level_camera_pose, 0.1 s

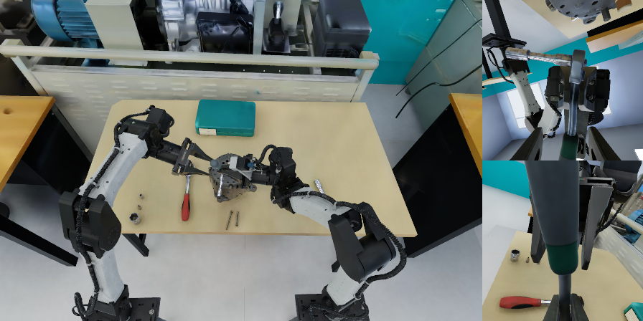R -47 715 445, -98 6 17, 14 -33 94, 10. L -86 688 438, 91 37 -17, 29 -29 91, 39. Camera 948, 1 83 56, 100 -1 0
R488679361402506517514467594010 L478672360591537483529471591039

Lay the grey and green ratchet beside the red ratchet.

R488679361402506517514468594000 L482670359592537487527467591038
